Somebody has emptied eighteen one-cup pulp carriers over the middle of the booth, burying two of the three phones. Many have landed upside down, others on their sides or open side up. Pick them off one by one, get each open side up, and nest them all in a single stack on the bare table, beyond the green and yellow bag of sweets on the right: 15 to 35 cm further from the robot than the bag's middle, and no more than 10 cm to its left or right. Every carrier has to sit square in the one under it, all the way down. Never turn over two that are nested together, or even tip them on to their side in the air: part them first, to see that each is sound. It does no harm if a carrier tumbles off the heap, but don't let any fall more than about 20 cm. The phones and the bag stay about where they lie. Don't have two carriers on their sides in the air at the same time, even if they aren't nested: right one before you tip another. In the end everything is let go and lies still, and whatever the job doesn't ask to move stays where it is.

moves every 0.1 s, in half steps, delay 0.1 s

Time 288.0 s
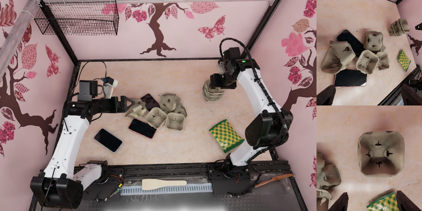C561 R576682379494595532600505504066 L465671348562564545578444473092

R508504507
R510506506
R512506505
R513506507
R510504506
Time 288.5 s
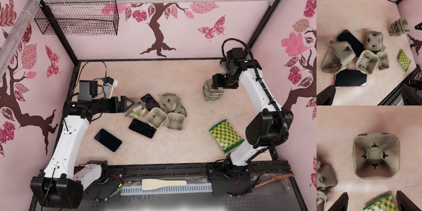C561 R578684380494595532600505505066 L465671348562564545578444473092

R503502505
hold
R496496502
R496496500
R496496500
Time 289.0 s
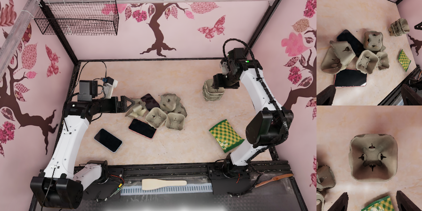C561 R580684381493595532600505505066 L465671348562564545578444473092

R497496499
hold
hold
hold
R485500492501496497495
R470504486500492496495
